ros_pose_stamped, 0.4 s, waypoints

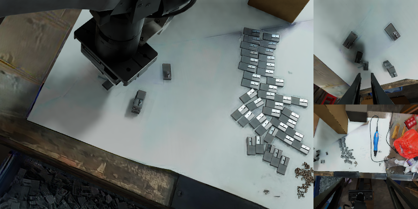R 274 -354 312, 46 -1 -89, -1 -100 1, 93. L 319 62 37, -1 0 -100, -45 -89 0, 23. Camera 1 -1 699, 41 -2 -91, 29 -95 15
right_pose: {position: {x: 0.2745, y: -0.3545, z: 0.3124}, orientation: {x: 0.971, y: -0.004, z: 0.237, w: 0.004}}
right_gripper: {position: 0.0932}
left_pose: {position: {x: 0.3191, y: 0.0622, z: 0.0369}, orientation: {x: 0.973, y: -0.230, z: -0.007, w: 0.000}}
left_gripper: {position: 0.0234}

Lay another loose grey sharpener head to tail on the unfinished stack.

right_pose: {position: {x: 0.2744, y: -0.3544, z: 0.3125}, orientation: {x: 0.971, y: -0.004, z: 0.238, w: 0.004}}
left_pose: {position: {x: 0.3188, y: 0.0627, z: 0.0145}, orientation: {x: 0.973, y: -0.230, z: -0.007, w: 0.001}}
left_gripper: {position: 0.0237}
